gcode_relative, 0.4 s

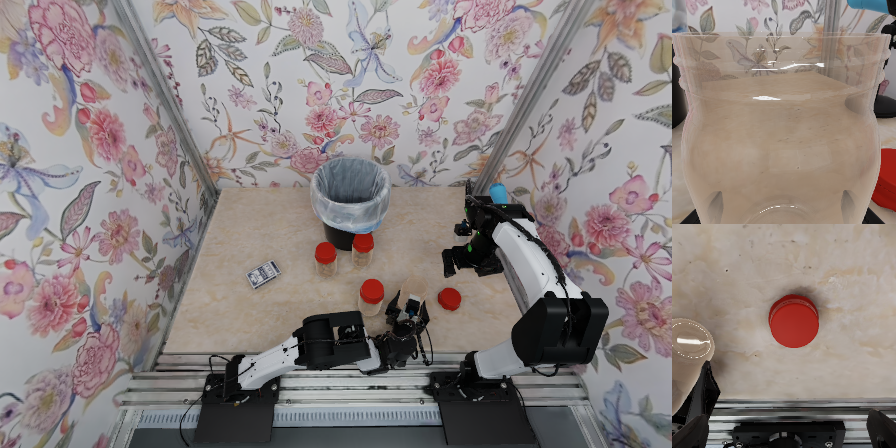R 248 -308 177, 0 0 -100, 1 -100 0, 94. L 221 -177 68, 92 -38 -1, -38 -92 -1, 72. Camera -141 49 872, 63 0 -77, -1 -100 0

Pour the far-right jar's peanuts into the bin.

T1 G91 G1 X0.0 Y0.0 Z0.0 A0.0 B0.0 C0.0 S94.5
T2 G91 G1 X0.9 Y0.2 Z-11.1 A-0.1 B0.1 C0.1 S52.6
